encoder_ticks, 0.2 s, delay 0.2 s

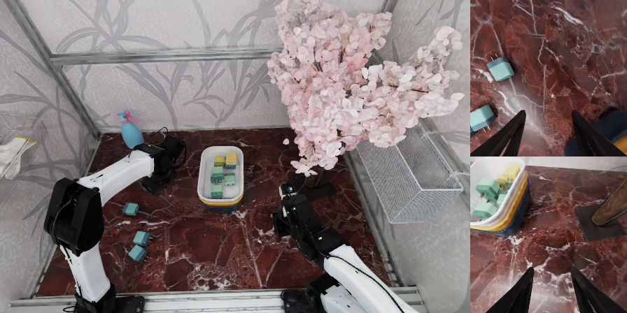R joints 26 45 26 -27 11 10, 240 -226 128, 70 12 -71, 18 -98 1, 57. L joints -25 110 86 -58 -22 -79, 379 194 107, 27 29 -92, 81 -58 5, 67. Camera -122 -76 873, 63 0 -78, -3 -100 -2
2340,2558,2346,1741,2172,2161,57,1760,3301,3025,1390,1798,1153,67

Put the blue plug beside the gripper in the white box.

2340,2558,2346,1741,2172,2161,57,1908,3245,2864,1412,1804,1018,67
